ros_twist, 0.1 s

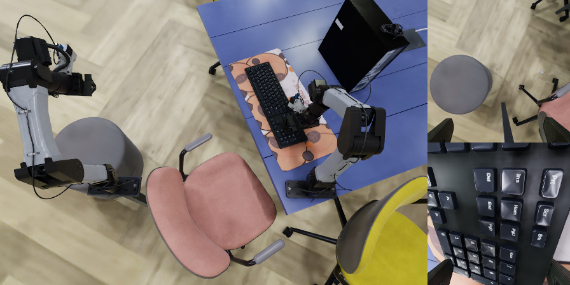R 259 -355 32, -11 27 -96, 32 -90 -29, 92. L 271 445 303, 47 0 -88, -1 -100 0, 92. Camera -182 -13 978, 36 1 -93, 2 -100 0

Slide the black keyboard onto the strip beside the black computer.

right_twist: {linear: {x: -0.023, y: 0.073, z: 0.002}, angular: {x: 0.00, y: -0.02, z: -0.16}}
right_gripper: {position: 0.092}
left_twist: {linear: {x: 0.000, y: 0.000, z: 0.000}, angular: {x: 0.00, y: 0.00, z: 0.00}}
left_gripper: {position: 0.092}
